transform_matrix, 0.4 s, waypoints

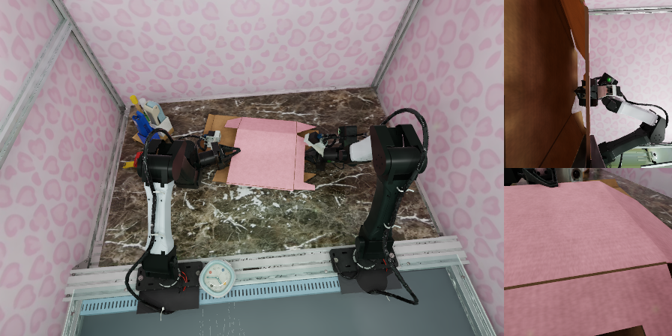R 390 -175 19, 34 85 -41, 93 -37 0, 0. L 413 68 55, 22 -98 0, -1 0 100, 2. Camera -164 39 869, 52 -2 -85, -8 -100 -3
right matrix: 0.152 0.929 0.339 0.390 0.385 -0.371 0.845 -0.175 0.911 0.002 -0.413 0.019; gripper: 0.000
left matrix: 0.976 -0.012 0.218 0.413 0.218 0.001 -0.976 0.068 0.012 1.000 0.004 0.055; gripper: 0.002

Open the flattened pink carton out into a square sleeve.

right matrix: 0.225 0.916 0.332 0.384 0.404 -0.398 0.824 -0.174 0.887 -0.051 -0.459 -0.007
left matrix: 0.977 -0.008 0.213 0.412 0.213 -0.002 -0.977 0.065 0.009 1.000 0.000 0.054; gripper: 0.000
